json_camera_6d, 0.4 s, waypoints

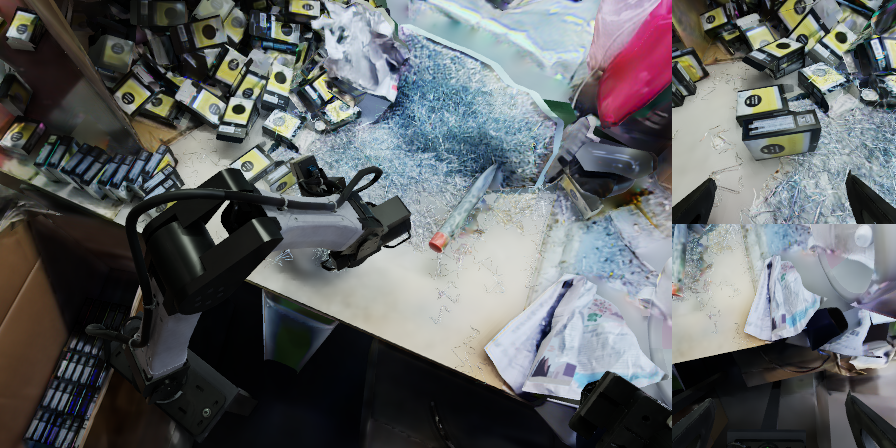R 295 194 460, 25 3 97, 82 53 -22, 92. L -67 -53 838, -51 -51 69, 84 -46 28, 92. Camera 800, 0 -41 -91
{"right": {"position": [0.295, 0.194, 0.460], "rotation": [0.522, -0.846, -0.111, 0.816, 0.533, -0.225], "gripper": 0.092}, "left": {"position": [-0.067, -0.053, 0.838], "rotation": [-0.181, -0.727, -0.663, 0.840, -0.464, 0.280], "gripper": 0.092}}

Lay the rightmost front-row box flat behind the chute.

{"right": {"position": [0.295, 0.194, 0.460], "rotation": [0.522, -0.846, -0.111, 0.816, 0.533, -0.225], "gripper": 0.092}, "left": {"position": [-0.092, -0.080, 0.877], "rotation": [-0.234, -0.656, -0.717, 0.757, -0.586, 0.289], "gripper": 0.092}}
